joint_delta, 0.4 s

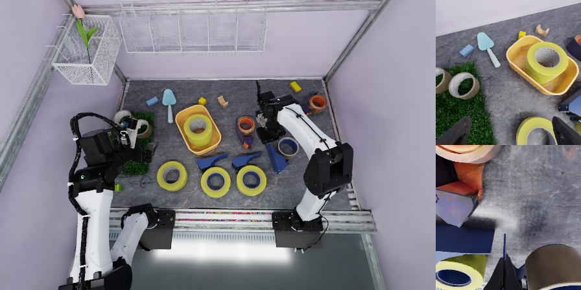R joints 20 110 92 -77 0 0, 321 -188 101, -8 -3 -100, 33 -94 0, 3. L joints 12 50 53 -48 23 21, 266 288 233, 71 -25 -65, -33 -95 0, 91. Camera 0 0 851, 38 3 -93, 2 -100 -3

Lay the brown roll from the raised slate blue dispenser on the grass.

R516491595431489732497 L500500500500500500501
